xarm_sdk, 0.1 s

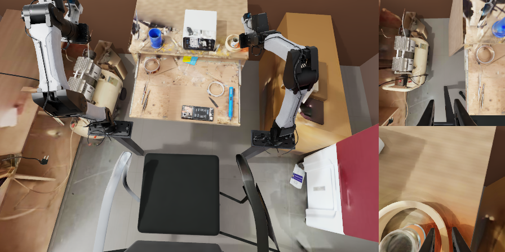R 505 -232 103, 61 23 -76, 34 -94 -1, 23. L 277 445 313, 45 1 -89, 0 -100 -1, 26. Camera -267 4 985, 30 1 -95, 7 -100 1
right.set_servo_cartesian([505.1, -232.0, 103.4, -179.2, -40.4, 19.4])
right.set_gripper_position(205)
left.set_servo_cartesian([276.9, 444.6, 313.3, -179.4, -27.0, 0.0])
left.set_gripper_position(231)

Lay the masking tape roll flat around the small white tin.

right.set_servo_cartesian([501.5, -233.9, 135.3, -179.3, -43.1, 19.5])
right.set_gripper_position(207)
left.set_servo_cartesian([281.4, 436.9, 312.8, -178.9, -29.2, -1.9])
left.set_gripper_position(230)
